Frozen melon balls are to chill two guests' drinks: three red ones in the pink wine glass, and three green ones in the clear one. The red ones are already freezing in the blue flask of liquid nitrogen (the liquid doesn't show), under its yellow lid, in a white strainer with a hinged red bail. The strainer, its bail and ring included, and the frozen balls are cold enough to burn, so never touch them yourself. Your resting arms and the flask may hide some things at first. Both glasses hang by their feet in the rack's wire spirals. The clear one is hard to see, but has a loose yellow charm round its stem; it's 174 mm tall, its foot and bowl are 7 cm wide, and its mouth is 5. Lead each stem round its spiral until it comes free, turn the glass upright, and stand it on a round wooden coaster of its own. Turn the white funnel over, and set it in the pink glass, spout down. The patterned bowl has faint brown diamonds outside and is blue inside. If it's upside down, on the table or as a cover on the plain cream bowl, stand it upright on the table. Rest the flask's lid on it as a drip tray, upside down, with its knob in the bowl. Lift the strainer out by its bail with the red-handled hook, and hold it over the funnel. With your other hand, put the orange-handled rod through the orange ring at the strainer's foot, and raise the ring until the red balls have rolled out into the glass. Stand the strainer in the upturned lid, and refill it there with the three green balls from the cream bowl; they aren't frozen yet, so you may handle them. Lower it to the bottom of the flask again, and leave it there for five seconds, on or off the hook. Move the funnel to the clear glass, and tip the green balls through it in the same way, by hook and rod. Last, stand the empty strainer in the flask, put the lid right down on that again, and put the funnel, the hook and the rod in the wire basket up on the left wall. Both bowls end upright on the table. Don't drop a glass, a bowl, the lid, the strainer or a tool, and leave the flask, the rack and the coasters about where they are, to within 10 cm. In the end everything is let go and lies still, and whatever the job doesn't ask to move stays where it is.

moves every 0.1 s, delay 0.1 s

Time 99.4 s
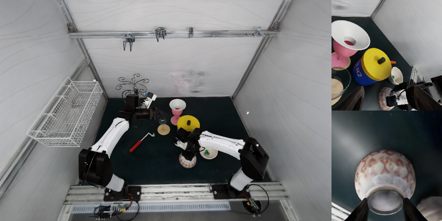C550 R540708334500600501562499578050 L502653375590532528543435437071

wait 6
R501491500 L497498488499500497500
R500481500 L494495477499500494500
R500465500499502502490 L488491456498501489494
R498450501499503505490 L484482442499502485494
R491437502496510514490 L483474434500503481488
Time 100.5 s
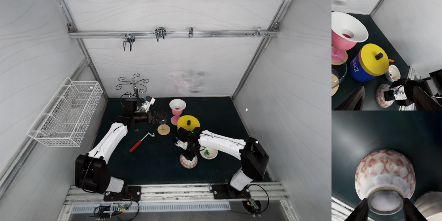C550 R541704334501600499563500578050 L499654366592528528540430441066

R488431501491516521490 L486472433500505480491
R485431498486520526490 L490473433498506478488
R483433494483520529490 L492475434496506477492
R480434491482520531490 L500472435495507473488
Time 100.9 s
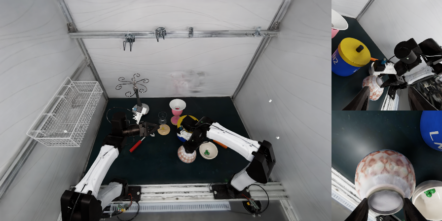C550 R538687336483598494573517567050 L495647347596511527526424440053

R477432490482520533490 L506468436495507470489
R474430492482520535490 L510466447495506471488
R472428495483519536490 L511466457495505473491
R471427496483519537490 L504472478496500480495
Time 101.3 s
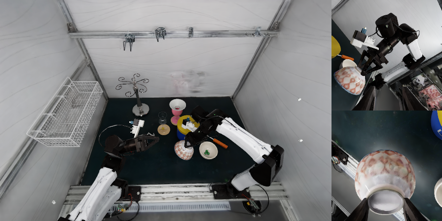C550 R534670335452586485577550541050 L498639325597484518498419442035

R470425498484519538490 L499483494496498487500
R470423499485519538490 L497493504497496493500
R471421500486519539490 L497498504498497496500
R473428500487516535490 L498502504498497498500
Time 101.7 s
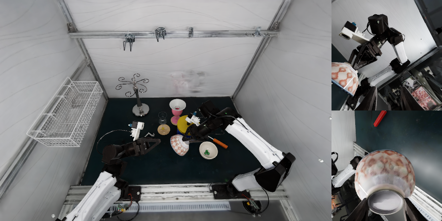C550 R529656335429569486567572517050 L498635322595475518490419443034

R476435500489513532490 L499504503498498499500
R481450502493508524490 L499504502
R485462502498503517490 L499502501
R489470502501500512490
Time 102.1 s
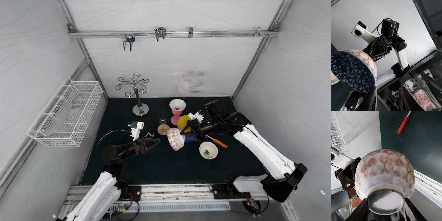C550 R525644335414550492551586495050 L498636323595475520490417444034

R492475501504498510490
R493477501505497509490
R493477500506497509490
R495479500506497508490
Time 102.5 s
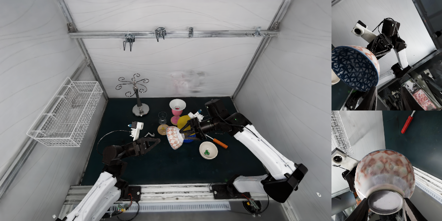C550 R523642335412547492548588494050 L498635323595474520489418444034

R496482501505498507490
R498486500505499505490
R499490500504499503490
R500494500
